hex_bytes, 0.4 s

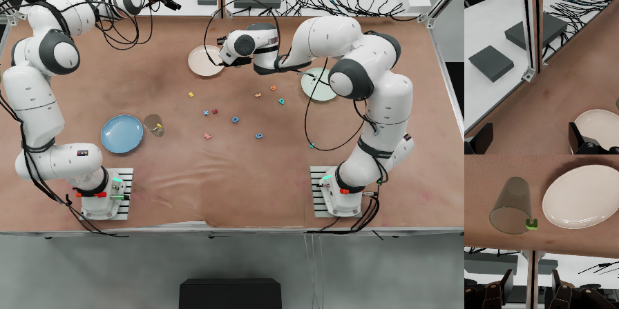R 1 969 901, -14 69 71, -98 -2 -18, 50. L -259 933 1078, 52 74 43, 64 0 -77, 89. Camera 1193, 1 94 33, 100 -1 0

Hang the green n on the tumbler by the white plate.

8027FA7FD8088007EF70E800800800800800800000
